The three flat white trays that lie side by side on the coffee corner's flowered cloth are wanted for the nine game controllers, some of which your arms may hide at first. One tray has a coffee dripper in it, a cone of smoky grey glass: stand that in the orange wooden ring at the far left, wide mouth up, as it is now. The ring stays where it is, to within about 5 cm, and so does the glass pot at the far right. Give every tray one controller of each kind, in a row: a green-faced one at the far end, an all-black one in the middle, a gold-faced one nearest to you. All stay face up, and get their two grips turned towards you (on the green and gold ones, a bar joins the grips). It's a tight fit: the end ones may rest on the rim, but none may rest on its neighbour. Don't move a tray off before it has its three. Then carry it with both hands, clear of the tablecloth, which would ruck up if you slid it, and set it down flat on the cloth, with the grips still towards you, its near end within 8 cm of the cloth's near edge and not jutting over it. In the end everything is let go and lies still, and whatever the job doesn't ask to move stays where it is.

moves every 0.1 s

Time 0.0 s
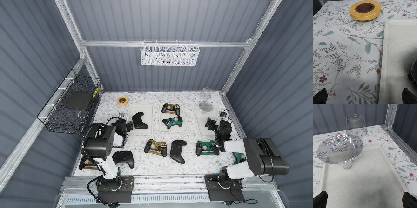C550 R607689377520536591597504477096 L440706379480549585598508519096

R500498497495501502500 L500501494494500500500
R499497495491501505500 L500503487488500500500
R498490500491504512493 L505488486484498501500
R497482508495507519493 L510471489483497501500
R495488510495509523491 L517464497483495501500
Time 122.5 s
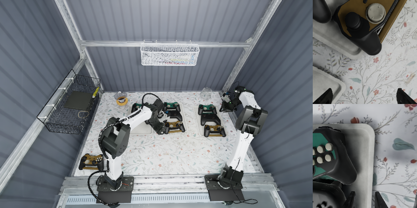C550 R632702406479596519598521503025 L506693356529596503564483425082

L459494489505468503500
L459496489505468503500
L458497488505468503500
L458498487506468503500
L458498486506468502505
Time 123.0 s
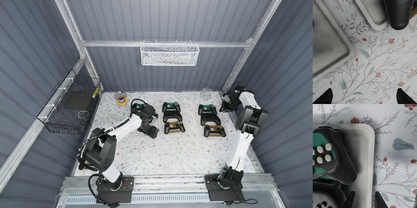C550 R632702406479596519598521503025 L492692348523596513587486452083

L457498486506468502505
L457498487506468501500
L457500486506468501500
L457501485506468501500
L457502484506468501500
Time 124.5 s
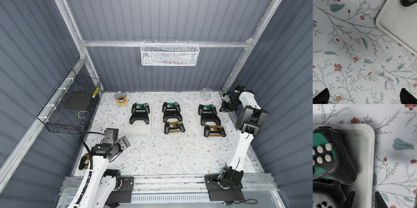C550 R632702406479596519598521503025 L447689327501589546579471554091

L461509475502476493500
L463509476501478492500
L466509476499482491500
L468509477499485490500
L482507485499494493500
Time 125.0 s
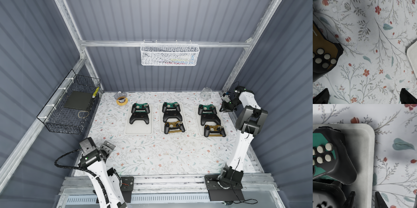C550 R632702406479596519598521503025 L429690318492589546545462581091

L482505488499496493505
L478501490499495493505
L476499491499493496500
L472497491497493497500
L470496490497492497500
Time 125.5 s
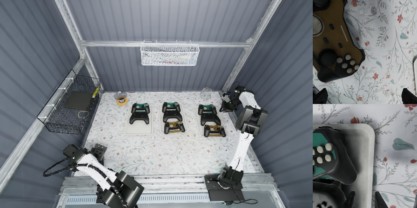C550 R632702406479596519598521503025 L420691313497591541529461587095

L470496490496491498500
L473499490495492497500
L478500491494494497500
L477499489494492499500
L479500489493493499500
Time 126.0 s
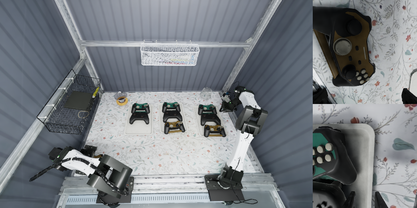C550 R632702406479596519598521503025 L410690311501593536515464592095

L485501489493494500500
L487501490493495500500
L488501490494495500500
L489501490494494500500
L489502490494494500500
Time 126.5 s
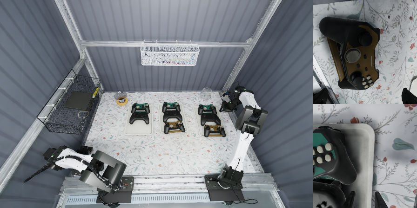C550 R632702406479596519598521503025 L406690309501595533509467594095

L490501490494494500500
L490501490494495500500
L492501491495496500500
L496501492495497500500
L498501493496498501500
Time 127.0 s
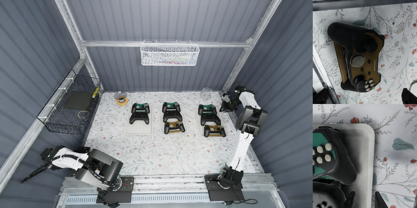C550 R632702406479596519598521503025 L403691309502595530505470595095

L499501493496498501500
L499501494496499501500
L499501494497499501500
L499501495497499501500
L499500496
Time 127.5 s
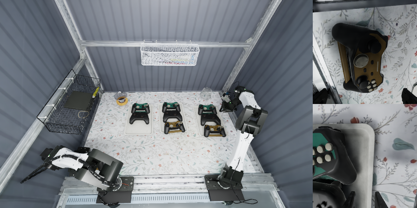C550 R632702406479596519598521503025 L403691307501596528505472596095

L500500497
hold
hold
hold
hold
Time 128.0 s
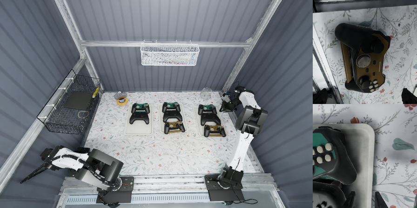C550 R632702406479596519598521503025 L403691307500596527504473596095

hold
hold
hold
L497509504501500502500
L493519508502499504500
L493530511502499504500
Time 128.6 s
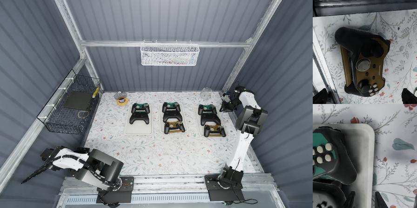C550 R632701406479596519598521503025 L402693307498596528504472596095

L496537512
L498537512
L498537511500500500500
L500531508500500499500
L501526506
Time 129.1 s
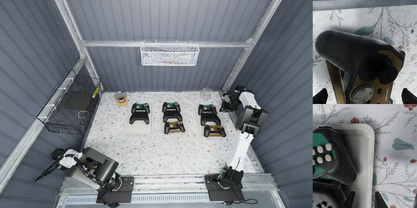C550 R632701406479596519598521503025 L402705311498596528503472596095

L503517503500500499500
L504512502
L504509501
L505509501
L506509500499501497500
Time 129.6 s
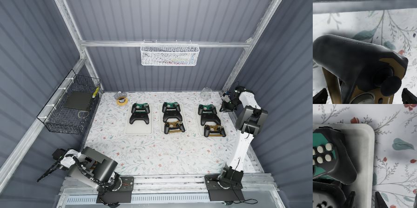C550 R632701406479596519598521503025 L402706311497596528503472596095

L507509500498501497500
L506507500499501497500
L503504500
L500502500500500500460
L500501500500500500460
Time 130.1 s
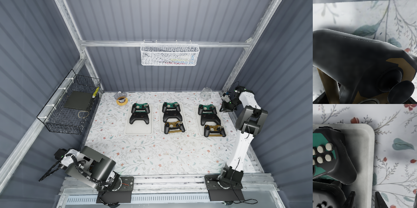C550 R632701406479596519598521503025 L403708311500596527503473596084

L500500500500500500460
L500500500500500500460
L507490497499500497460
L513480494497500494490
L510460498500500497490
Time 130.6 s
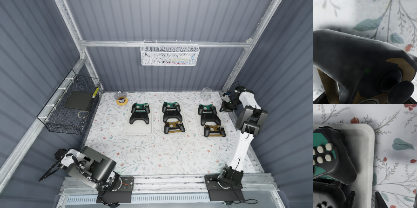C550 R632701406479596519598521503025 L405707310503597526502474597084

L501442504503500503490
L508446513512499508490
L523459518517499508490
L532477516517500503490
L540488518518500499490
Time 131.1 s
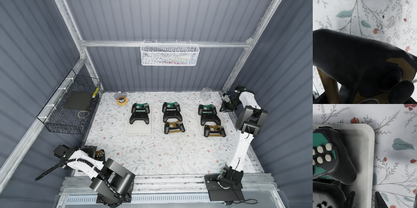C550 R632701406479596519598521503025 L411692313493592538505462592084

L539491521520499499490
L535490522519499500490
L531485527519499502490
L529483532517498502490
L530484535517497502490
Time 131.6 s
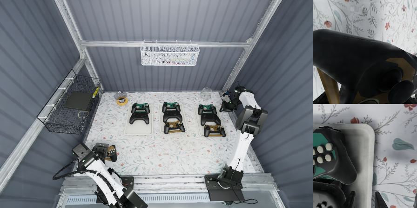C550 R632701406479596519598521503025 L427691321493583555511446583084

L516485526513494502490
L510486526509490501490
L510487529505488500490
L520487535504491500490
L511487530505489500490
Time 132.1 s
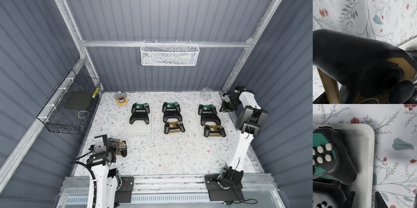C550 R632701406479596519598521503025 L441692328498584554514446583084

L507484533502486501490
L509481539501486501490
L518479545498490500490
L520476550499490499490
L521476552499490498490
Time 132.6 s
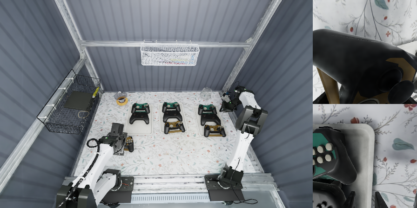C550 R632701406479596519598521503025 L449695337495593537508463593084

L523478551497491498490
L516480539501493498490
L517483534498494498490
L519485531493495498490
L526487537489496498490
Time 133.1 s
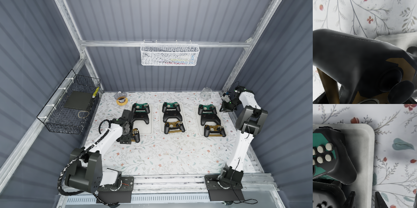C550 R632701406479596519598521503025 L458693352495596526502474596084

L527491538491497497490
L524494529493498497490
L520496521494498496490
L517496517495498497490
L515494516496498497490
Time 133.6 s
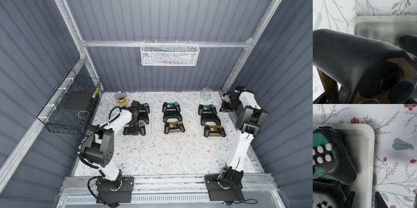C550 R632701406479596519598521503025 L466695363496599516499484599084

L512493512497499497490
L508495509
L506497506
L504499505
L504500505
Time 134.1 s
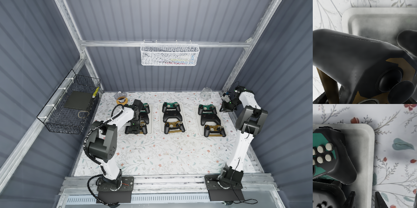C550 R632701406479596519598521503025 L468697365497599513498487599084

L504501505
L504503505
L504502504
L503500502
L503499500
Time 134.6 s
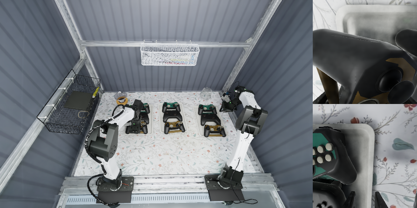C550 R632701406479596519598521503025 L468698366498599514498486599084

L503499499
L502499499
L502498499
L502498499
L501498499
hold
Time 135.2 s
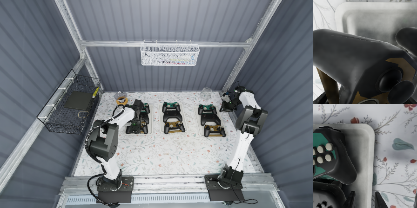C550 R632701406479596519598521503025 L469698366498599514498486599084

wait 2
L500498501
L500498501
L500498502
L501506503502500499490
L502514505503501499490
L502521505
L502527504500501500490
L502525504
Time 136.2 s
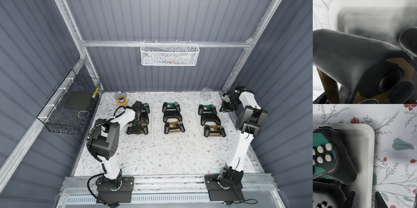C550 R632701406479596519598521503025 L469703367499599515498485599084

L501521503499501500490
L501513503
L501509503
L500506501
L500504501
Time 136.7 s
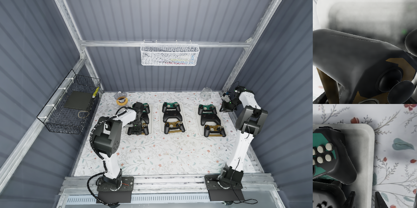C550 R632701406479596519598521503025 L470706368499599514498486599084

L500503501
L500503501
L500503501
L500503501
L500503500499500501514
L499503500499500501512
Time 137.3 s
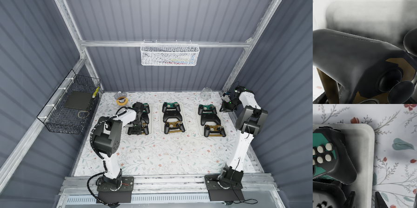C550 R632701406479596519598521503025 L470707369499599514498486599089

L499503500499500501511
L500501500
L498490493498500501500
L496480486495500502500
L499461486497501501500
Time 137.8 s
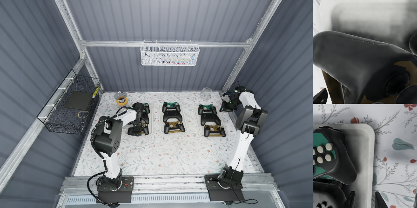C550 R632701406479596519598521503025 L469706367498599511498489599095

L502444488
L519435494505507499495
L532437499509512498495
L541456499509515498491
L541473500508515499493
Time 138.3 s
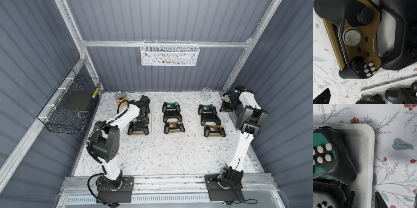C550 R632701406479596519598521503025 L481688368503598519511481598086

L536483502508514499500
L537487505509514500493
L539489509511515500494
L539491511511514500500
L540493512512514500493
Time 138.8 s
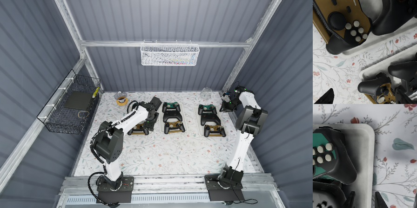C550 R632701406479596519598521503025 L498685366509596525531474591077

L540493513512514501493
L538493513512513501500
L540492514513514501493
L541492514513514501493
L539491514513513501500
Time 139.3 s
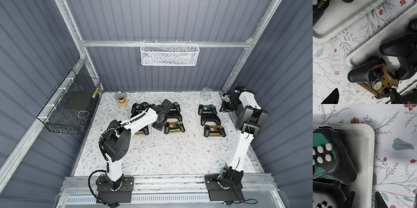C550 R632701406479596519598521503025 L514686367513594532548465581066

L541490514513514502493
L542490514514514502493
L539490514513513502500
L540491513514513502493
L541490513514513503493
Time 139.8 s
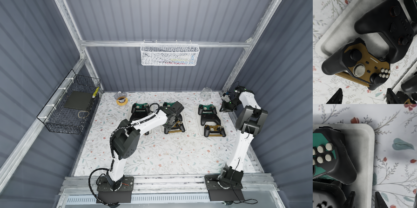C550 R632701406479596519598521503025 L530686368518590539563459566054

L539489513514512502500
L541489513515513503493
L541489513515514503493
L539489514515512503500
L541489513515513503493
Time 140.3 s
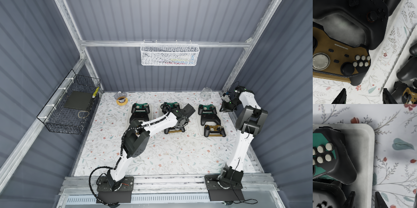C550 R632701406479596519598521503025 L547686369522586546576455547045

L542489513516513504493
L538488513515512504500
L540488513515512504493
L541489513516512504494
L538489513516511504500
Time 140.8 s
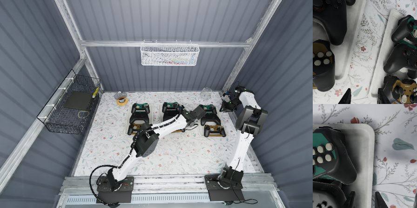C550 R632701406479596519598521503025 L563686371528580553584453526034

L538494511516511504494
L539497512516510504493
L540497513516510503500
L532505512515508502500
L522509510512505501500
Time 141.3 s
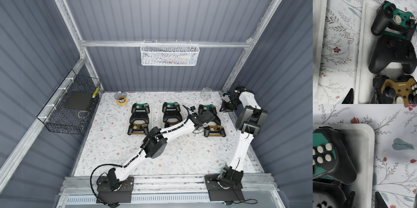C550 R632701406479596519598521503025 L578691372532575558589456507028

L517509511511503500500
L515507512510502499500
L512502511509501498500
L509498508507500498500
L507495507506499498500
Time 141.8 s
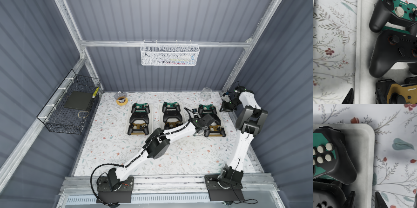C550 R632701406479596519598521503025 L581697372533573560591458502028

L504498507505499499500
L503501506505499499500
L503501506505499499500
L503502506504499499500
L501503505504499500500
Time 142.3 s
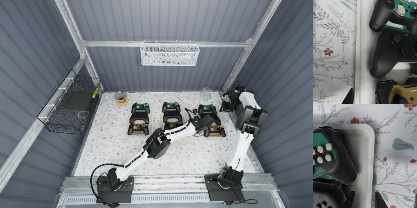C550 R632701406479596519598521503025 L581699373533573560591458501028

L501503505504499500500
L501502505504499500500
L501501505503498500500
L501501505503498500500
L501500505503498499500
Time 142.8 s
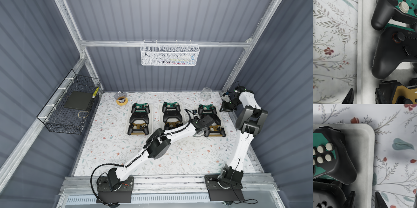C550 R632701406479596519598521503025 L581701373532573560591459501028

L502496505504498499500
L502493505504499498500
L502494503503499498500
L502496502
L500498500
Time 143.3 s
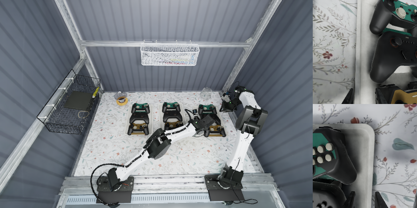C550 R632701406479596519598521503025 L582700374532571563591458501028

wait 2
L500498499
L501495500
L501495500
L501495500
R502509503501500500500 L502501501501501498500
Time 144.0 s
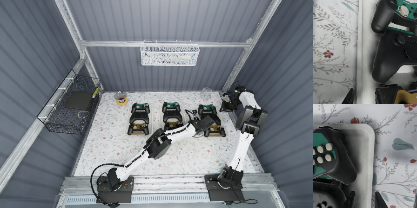C550 R632701406479596519598521503025 L581701374532571563591458501028

R504517506503501499500 L503508502501501497500
R504524505 L502515501
R503527503501500500500 L502515501501500498500
R503522504 L503512501
R504520505 L503511501500500498500
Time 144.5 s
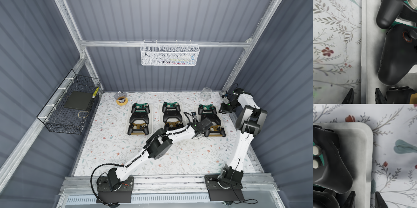C550 R632707406480596521598520503025 L581707374532570563591458501028

R502522501 L502513501
R501522499499501501500 L501515500
R501519500 L501517499499500501500
R501518501 L501519499
R500517500 L500519499
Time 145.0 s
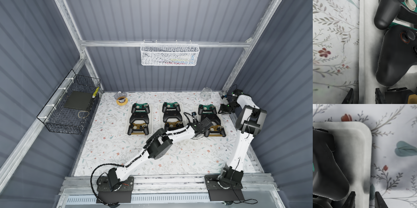C550 R632709406480596521598520503025 L582707374533569564590456500028

R500517498498500501500 L500519499
R500515498 L500517499
R500515499 L500515500
R500515499 L500514500
R500515499 L500512500
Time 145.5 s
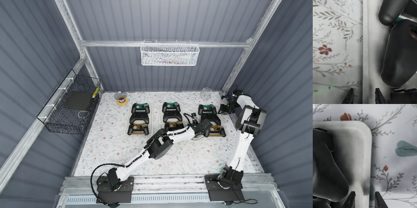C550 R632710406480596521598520503025 L582710374533570564590457501028

R500514499 L501507500
R500514498 L500505500
R500511498 L499505499
R500506498 L499505499
R500503499499500500475 L499505499499500501473
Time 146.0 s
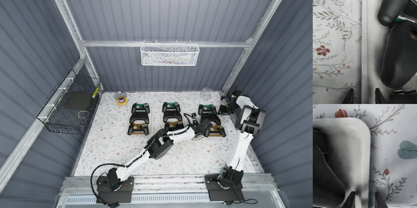C550 R632712406479596520598521503018 L582710374533570564590457501019

R500503499499500500475 L499505499499500501473
R501502499499500500489 L499502499499500501491
R501502499499500499489 L497503498499501502493
R501502499499500499489 L498503498499501501493
R501502499 L498503498499501501493
R500497497 L497499498498501502493
R499492495497500500490 L496495497498501503493
R498486495 L496487497498501503493
R498479495 L497480496498501503493
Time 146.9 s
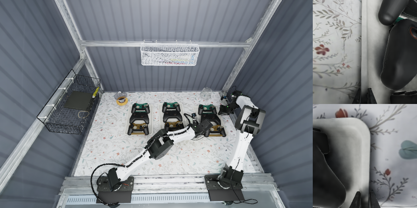C550 R632712406478596519598522502011 L582710374533570563590457501008

R499475497499500499490 L499474498
R500470500 L500470500501501501493
R500471502 L501473502
R501472504503500498490 L500477503503500499493
R500473505504500498490 L500477504504500500493
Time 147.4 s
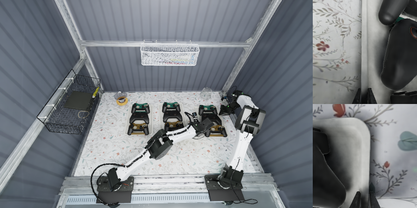C550 R632712404478596516597522501011 L583708372532573560591458503008

R500473505505500498490 L499477504504500500493
R500473506505500498490 L499477505505500500493
R500473506505500498490 L500478505505500500493
R500474506505500498490 L500478505505500500493
R500475506505500498490 L500479505505500500493
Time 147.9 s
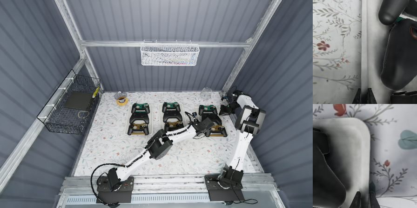C550 R632711404478596515597522501011 L583707372532573560591458503008

R500476506505500498490 L500481505505500500493
R500479506505500498490 L500483505504500499493
R500483505504499499490 L499485504503500499493
R499489503 L499489502
R499496502 L499494501
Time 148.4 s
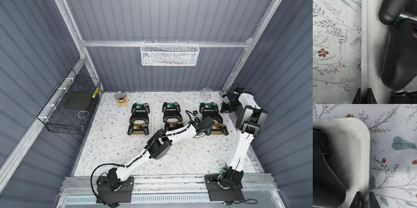C550 R633704405480596519598521501011 L583703373532571563591458501009

R499502501
R499505501
R499505501
R499505501
R500505500
R499505501
R500505501
R500504500
R500504500
R500504500
R500504500
R500504494502500499490 L501499489500500498493
